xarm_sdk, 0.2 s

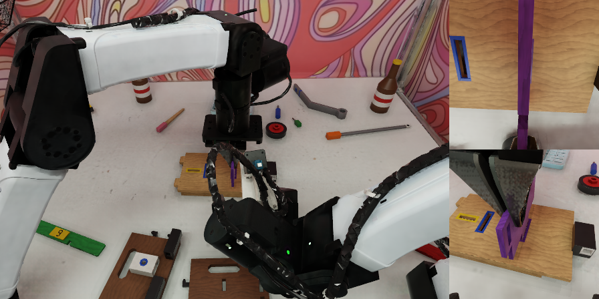R 202 -63 77, 91 16 -38, 18 -98 1, 87. L 278 -38 91, 0 0 -100, -5 -100 0, 5. Camera -127 -34 495, 74 2 -68, 0 -100 -3
right.set_servo_cartesian([201.9, -63.2, 77.0, 179.1, -67.9, 11.0])
right.set_gripper_position(771)
left.set_servo_cartesian([277.9, -38.3, 90.6, -179.9, 0.1, -3.0])
left.set_gripper_position(43)

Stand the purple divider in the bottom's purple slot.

right.set_servo_cartesian([201.9, -63.2, 77.1, 179.4, -67.8, 10.7])
right.set_gripper_position(781)
left.set_servo_cartesian([278.9, -38.5, 85.8, -179.7, -0.3, -3.5])
left.set_gripper_position(0)
